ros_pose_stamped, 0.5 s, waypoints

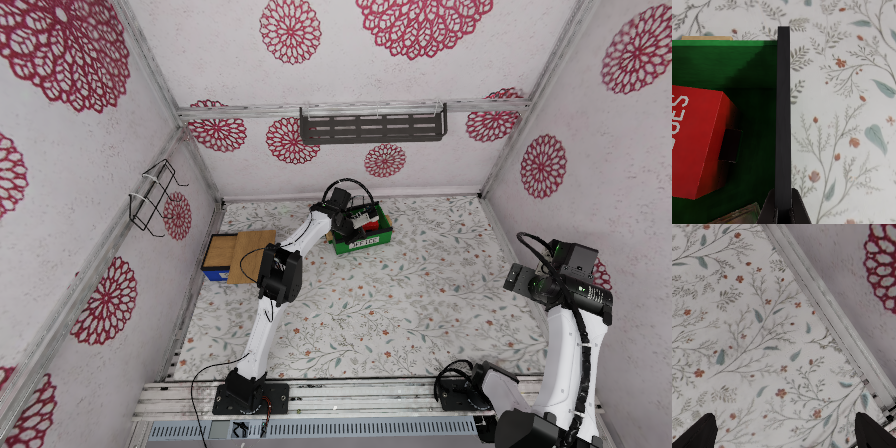R 206 -425 229, 49 -29 -82, -51 -86 0, 83. L 491 -34 78, 15 -64 -75, -97 -24 1, 8. Camera -115 52 888, 64 1 -77, -2 -100 -3
right_pose: {position: {x: 0.2063, y: -0.4248, z: 0.2292}, orientation: {x: 0.920, y: -0.253, z: 0.290, w: 0.078}}
right_gripper: {position: 0.0830}
left_pose: {position: {x: 0.4913, y: -0.0335, z: 0.0777}, orientation: {x: 0.740, y: -0.574, z: 0.273, w: 0.220}}
left_gripper: {position: 0.0080}

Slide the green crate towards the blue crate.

right_pose: {position: {x: 0.2063, y: -0.4246, z: 0.2293}, orientation: {x: 0.920, y: -0.252, z: 0.291, w: 0.078}}
right_gripper: {position: 0.0817}
left_pose: {position: {x: 0.4882, y: -0.0413, z: 0.0806}, orientation: {x: 0.735, y: -0.578, z: 0.278, w: 0.222}}
left_gripper: {position: 0.0000}
